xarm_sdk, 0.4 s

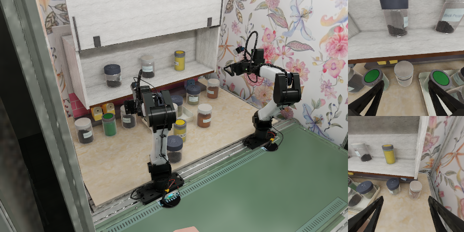R 329 -366 277, 95 13 -27, 14 -99 -1, 85. L 415 207 183, 94 -9 -34, -10 -99 -1, 87. Camera -668 694 866, 69 -47 -54, -56 -83 0
right.set_servo_cartesian([329.0, -366.3, 277.2, -178.2, -74.6, 6.1])
right.set_gripper_position(786)
left.set_servo_cartesian([414.5, 206.8, 182.9, -178.3, -70.4, -7.5])
left.set_gripper_position(806)

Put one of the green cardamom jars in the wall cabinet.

right.set_servo_cartesian([329.0, -366.2, 277.0, -177.9, -74.4, 5.8])
right.set_gripper_position(790)
left.set_servo_cartesian([389.6, 260.0, 153.0, -179.0, -70.9, -4.9])
left.set_gripper_position(798)
